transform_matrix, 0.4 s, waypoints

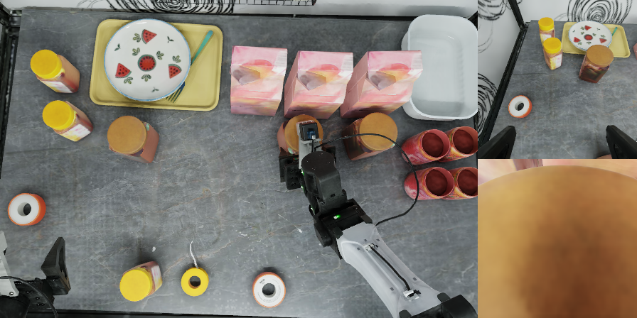R 430 -139 42, 70 17 -69, 22 -98 -2, 72. L 222 326 250, 78 8 -62, 10 -100 0, 90. Camera 277 3 865, 15 -1 -99, 2 -100 1
right matrix: 0.680 0.220 0.700 0.430 0.137 -0.975 0.174 -0.139 0.721 -0.022 -0.693 0.042; gripper: 0.072
left matrix: 0.617 0.095 0.781 0.222 0.056 -0.995 0.077 0.326 0.785 -0.004 -0.619 0.250; gripper: 0.090

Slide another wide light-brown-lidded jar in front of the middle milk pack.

right matrix: 0.675 0.193 0.712 0.431 0.125 -0.981 0.147 -0.161 0.727 -0.010 -0.686 0.049; gripper: 0.071
left matrix: 0.617 0.095 0.781 0.222 0.056 -0.995 0.077 0.326 0.785 -0.004 -0.620 0.250
